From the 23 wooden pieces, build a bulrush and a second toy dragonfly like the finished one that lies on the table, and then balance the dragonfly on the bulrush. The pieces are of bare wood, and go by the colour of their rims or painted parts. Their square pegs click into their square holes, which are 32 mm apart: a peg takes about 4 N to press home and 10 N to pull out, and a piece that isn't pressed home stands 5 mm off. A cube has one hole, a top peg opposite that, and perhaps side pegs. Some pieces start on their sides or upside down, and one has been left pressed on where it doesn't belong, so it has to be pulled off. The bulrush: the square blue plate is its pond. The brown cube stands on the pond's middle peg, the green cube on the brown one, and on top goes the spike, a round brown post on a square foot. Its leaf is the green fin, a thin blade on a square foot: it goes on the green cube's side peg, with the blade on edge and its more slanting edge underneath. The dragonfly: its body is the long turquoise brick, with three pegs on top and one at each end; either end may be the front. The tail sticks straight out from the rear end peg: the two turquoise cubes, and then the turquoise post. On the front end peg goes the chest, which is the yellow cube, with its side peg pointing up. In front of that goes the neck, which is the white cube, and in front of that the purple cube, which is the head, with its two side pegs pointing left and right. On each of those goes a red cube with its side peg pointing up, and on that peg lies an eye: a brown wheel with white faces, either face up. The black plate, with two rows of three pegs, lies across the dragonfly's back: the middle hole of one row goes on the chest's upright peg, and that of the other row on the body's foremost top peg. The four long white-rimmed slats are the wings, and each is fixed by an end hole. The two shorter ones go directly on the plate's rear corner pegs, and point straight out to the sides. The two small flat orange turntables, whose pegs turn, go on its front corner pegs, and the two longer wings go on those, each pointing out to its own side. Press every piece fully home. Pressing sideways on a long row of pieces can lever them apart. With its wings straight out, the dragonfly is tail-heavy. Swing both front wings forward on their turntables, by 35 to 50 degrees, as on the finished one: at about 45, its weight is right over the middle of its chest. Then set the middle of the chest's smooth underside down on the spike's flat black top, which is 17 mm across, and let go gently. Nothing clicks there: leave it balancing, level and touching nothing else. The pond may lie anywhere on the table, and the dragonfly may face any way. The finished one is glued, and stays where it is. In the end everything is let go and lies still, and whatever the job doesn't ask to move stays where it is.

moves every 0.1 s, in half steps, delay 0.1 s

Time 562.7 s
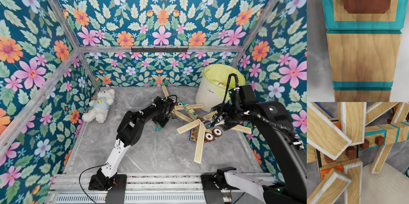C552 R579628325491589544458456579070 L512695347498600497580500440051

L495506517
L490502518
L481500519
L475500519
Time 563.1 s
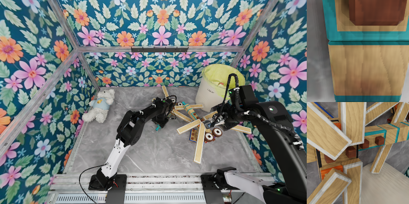C552 R579628325491589544458456579070 L511696347498600498580500440051

L476496517
L480492515
L486488513
L491486512503502497500
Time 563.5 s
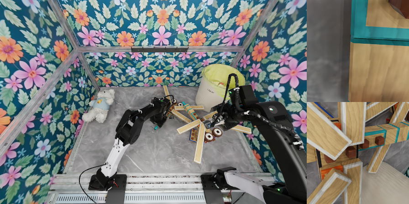C552 R579628325491589544458456579070 L508698349498600497580500440051

L495482510
L499478503503500497500
L502476495501500497500
L500452489498500501500
L498430484496502501500
L493398492500502500500
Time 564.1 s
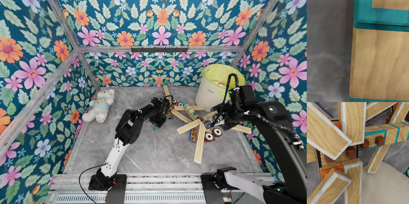C552 R579628325491589544458456579070 L507697348496600495580500440051

L490378495503504497500
L468368500506502494500
L449362507510502492500
L445382506510502492500
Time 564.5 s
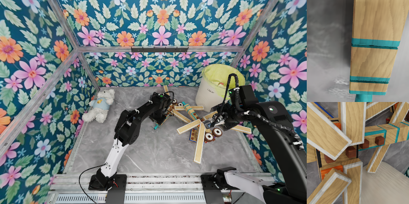C552 R580628325491589544458456579070 L505685347496600494580500440051

L447406512508500493500
L467440507506502494500
L484460503505504496500
L496466501505504496500
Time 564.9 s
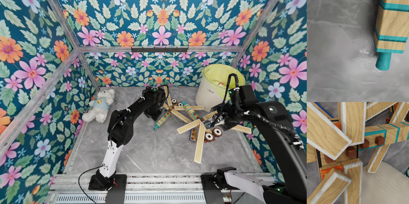C552 R580628325491589544458456579070 L498675349498600496581500441051

L498468501507504495500
L499468503506504494500
L501468504506504494500
L501470504507502495500
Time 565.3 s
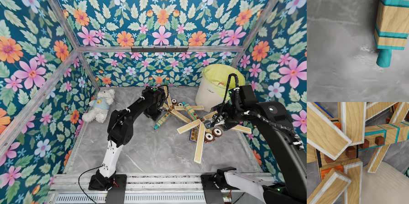C552 R580628325491589544458456579070 L498674348497600496580500440051

L499476504505500496500
L499486504
L499496503
hold
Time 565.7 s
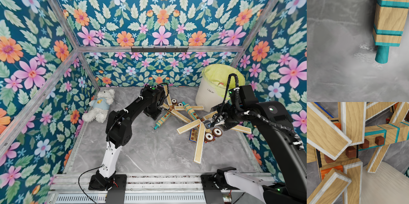C552 R580628325491589544458456579070 L498671349499600498580500439051

hold
hold
hold
hold
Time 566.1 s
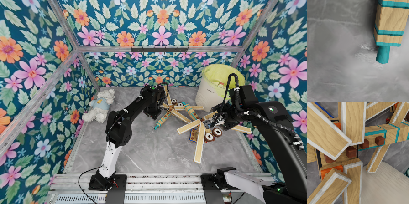C552 R580628325491589544458456579070 L498671349499600498580500440051

hold
hold
hold
hold
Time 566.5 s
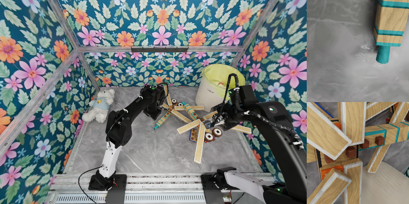C552 R580628325491589544458456579070 L498671349499600498580500440051

hold
hold
hold
hold
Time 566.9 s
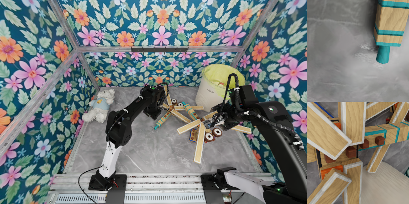C552 R580628325491589544458456579070 L498671349499600498580500440051

done
